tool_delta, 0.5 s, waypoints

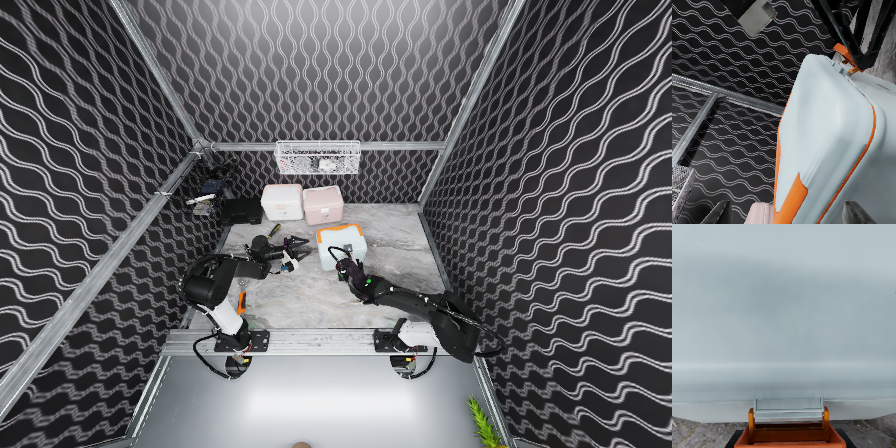R 44 756 402, -16 56 81, 98 0 19, 43. L -125 706 444, 98 2 21, 5 95 -32, 61. Camera 879, 0 78 63, 100 0 0

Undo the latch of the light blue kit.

R510500497499533499521 L500501499501500500499
